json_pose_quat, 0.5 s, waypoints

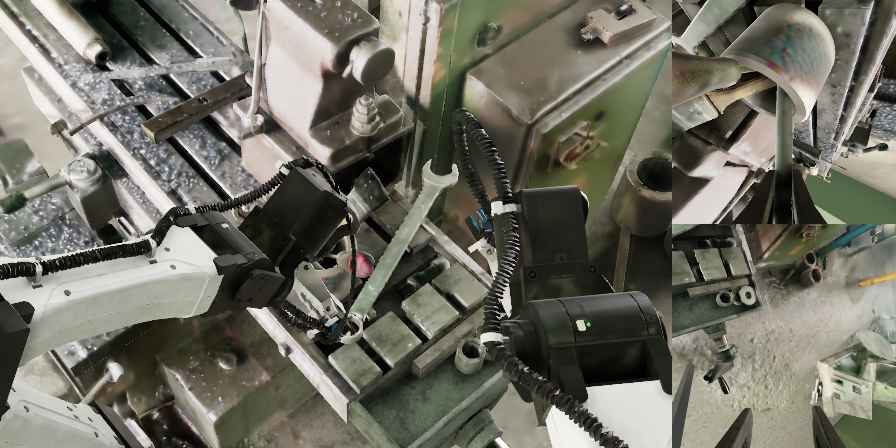R 286 -96 259, 59 -3 -80, 68 -52 52, 42. L 316 224 121, 62 35 -71, -77 46 -44, 12. Camera -111 -102 891, 50 30 -81, 51 -86 0
{"right": {"position": [0.286, -0.096, 0.259], "rotation": [0.166, 0.830, 0.461, 0.265], "gripper": 0.042}, "left": {"position": [0.316, 0.224, 0.121], "rotation": [0.382, -0.518, 0.765, -0.031], "gripper": 0.012}}

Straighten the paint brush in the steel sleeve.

{"right": {"gripper": 0.043}, "left": {"rotation": [0.383, -0.516, 0.765, -0.027], "gripper": 0.046}}
